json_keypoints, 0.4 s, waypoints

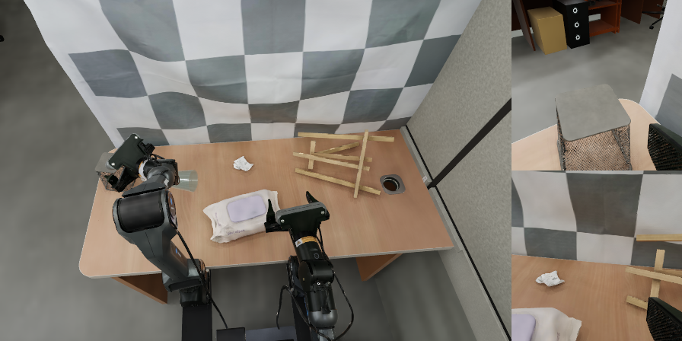R 173 -125 156, 96 14 -25, 15 -99 0, 100. L 334 365 147, 44 79 -42, 87 -49 -1, 100. Camera -186 -31 913, 52 -1 -85, -6 -100 -3
{"right": {"points": [58.1, -141.9, 186.8, 164.0, -65.4, 156.4, 181.8, -183.9, 156.3]}, "left": {"points": [281.4, 269.8, 197.6, 386.3, 335.6, 146.1, 281.9, 394.3, 147.8]}}

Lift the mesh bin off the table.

{"left": {"points": [336.3, 258.7, 143.3, 418.4, 355.4, 99.8, 301.5, 381.5, 102.1]}}
